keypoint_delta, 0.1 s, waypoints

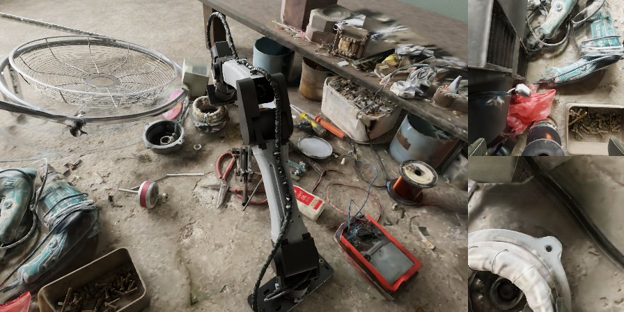R -44 629 803, -15 86 49, 96 0 28, 16. L -452 383 172, -27 88 39, 81 -1 58, 93. Camera 702, 0 74 67, 100 0 0

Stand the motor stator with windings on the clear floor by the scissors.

R501475504508489521476490512
